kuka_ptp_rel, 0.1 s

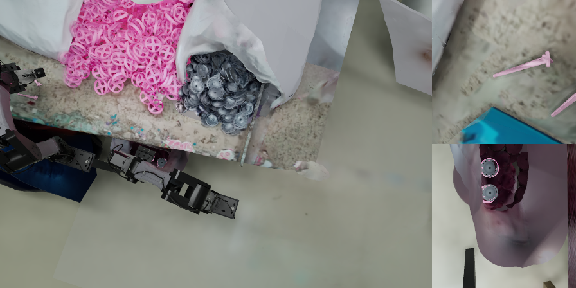R joints 83 97 54 -34 12 -4, 68 7 21, 22 19 -96, 97 -9 21, 86. L joints 44 73 60 -47 2 101, 227 527 157, 37 32 -88, -76 -45 -48, 29. Camera 17 -303 1351, 16 3 -99, 30 -95 1

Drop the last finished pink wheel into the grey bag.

R: PTP_REL {A1 -2.72, A2 -2.28, A3 1.32, A4 -3.57, A5 -2.60, A6 -0.13}
R: GRIP(86.0)
